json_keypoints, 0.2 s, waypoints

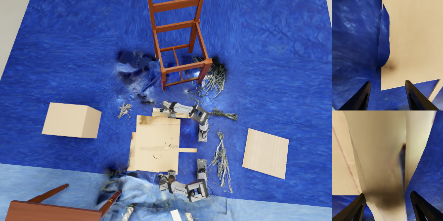R 294 -319 76, 0 -1 -100, 3 -100 1, 78. L 258 229 40, 2 -20 -98, 6 -98 20, 64. Camera 331 -47 1403, 2 -21 -98, -100 -9 0
{"right": {"points": [293.5, -317.9, 195.7, 292.6, -269.6, 75.4, 295.5, -367.9, 76.1]}, "left": {"points": [256.1, 253.3, 158.0, 260.6, 188.2, 49.0, 255.9, 269.9, 32.0]}}

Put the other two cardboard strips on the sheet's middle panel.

{"right": {"points": [300.6, -282.4, 188.8, 297.8, -238.7, 69.2, 300.2, -324.2, 68.5]}, "left": {"points": [256.0, 253.4, 157.9, 260.3, 188.8, 48.7, 255.7, 269.4, 32.0]}}
